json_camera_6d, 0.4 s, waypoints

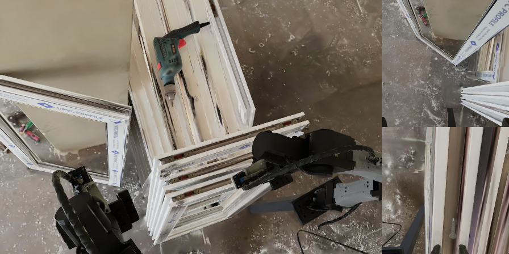R 163 118 825, -39 32 86, -37 -91 17, 16. L -193 159 647, -39 -21 90, 88 -37 30, 93. Camera 1612, 21 -28 -94
{"right": {"position": [0.163, 0.118, 0.825], "rotation": [-0.842, 0.255, -0.476, -0.374, -0.911, 0.174], "gripper": 0.016}, "left": {"position": [-0.193, 0.159, 0.647], "rotation": [-0.270, -0.905, -0.328, 0.881, -0.370, 0.295], "gripper": 0.093}}

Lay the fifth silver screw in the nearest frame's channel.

{"right": {"position": [0.159, 0.062, 0.742], "rotation": [-0.734, -0.121, -0.669, -0.041, -0.974, 0.221], "gripper": 0.023}, "left": {"position": [-0.193, 0.159, 0.648], "rotation": [-0.271, -0.905, -0.328, 0.881, -0.370, 0.295], "gripper": 0.093}}
